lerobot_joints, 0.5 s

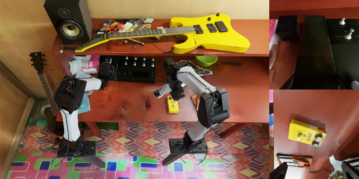R joints 18 93 74 -71 9 -90, 277 -241 132, 5 -15 -99, 95 31 0, 94. L joints -23 116 63 14 -12 -10, 493 142 62, 78 -10 -61, -13 -99 0, 68. Camera -184 -4 958, 51 -1 -86, -3 -100 0
{"right_j1.pos": 18.5, "right_j2.pos": 93.1, "right_j3.pos": 74.2, "right_j4.pos": -71.4, "right_j5.pos": 8.9, "right_j6.pos": -89.7, "right_grip.pos": 99, "left_j1.pos": -22.6, "left_j2.pos": 115.7, "left_j3.pos": 63.4, "left_j4.pos": 13.5, "left_j5.pos": -11.6, "left_j6.pos": -9.8, "left_grip.pos": 72}

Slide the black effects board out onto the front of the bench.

{"right_j1.pos": 18.5, "right_j2.pos": 93.1, "right_j3.pos": 74.2, "right_j4.pos": -71.4, "right_j5.pos": 8.9, "right_j6.pos": -89.6, "right_grip.pos": 100, "left_j1.pos": -23.3, "left_j2.pos": 102.0, "left_j3.pos": 45.4, "left_j4.pos": 17.1, "left_j5.pos": -5.3, "left_j6.pos": -4.4, "left_grip.pos": 29}
